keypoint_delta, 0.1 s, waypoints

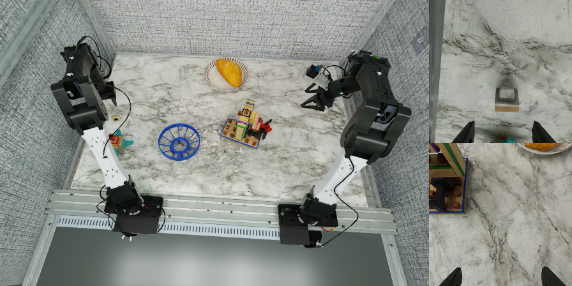R 342 693 547, -61 75 25, 39 1 92, 70. L -431 783 580, 0 100 -9, 96 3 27, 51. Camera 865, 0 89 46, 100 0 0

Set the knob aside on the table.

R500499500499501497503500506 L502509500514497486505501486
